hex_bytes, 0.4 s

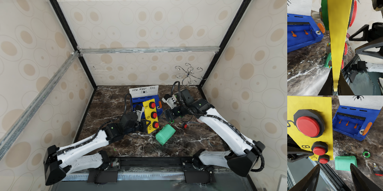R 128 617 364, -57 79 24, 73 34 59, 71. L 25 642 327, 73 50 47, 69 -57 -46, 8. Camera 883, -1 76 65, 100 1 0

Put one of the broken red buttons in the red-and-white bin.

84D73685D84B8828033A78007FB7FA7FA7FB6A5FFF
